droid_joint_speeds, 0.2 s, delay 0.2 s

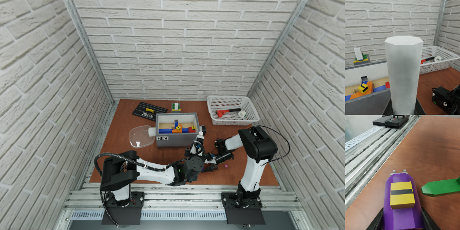R joints 12 111 39 -35 -65 -109, 168 -116 23, -31 87 -40, 94 33 0, 46. L joints -79 96 50 41 -62 -4, 222 -71 245, 95 -30 -4, -30 -95 0, 20. Camera -140 71 865, 65 -1 -76, 0 -100 2

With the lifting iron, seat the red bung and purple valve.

[0.00, 0.00, 0.00, 0.00, 0.00, 0.00, 0.59, 0.00, 0.00, 0.00, 0.00, 0.00, 0.00, 0.93]
